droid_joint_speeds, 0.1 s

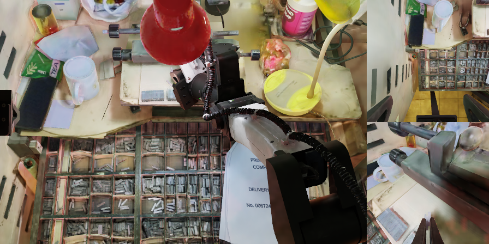R joints 16 101 62 9 -21 -12, 464 -38 160, 68 57 -47, 64 -77 0, 5. L joints 12 77 98 -85 5 11, 273 271 310, 45 0 -89, 0 -100 0, 94. Camera -36 -48 824, 49 -1 -87, -1 -100 0

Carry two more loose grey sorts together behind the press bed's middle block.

[0.07, 0.00, -0.10, -0.38, 0.16, 0.11, 1.00, 0.00, 0.00, 0.00, 0.00, 0.00, 0.00, 0.00]
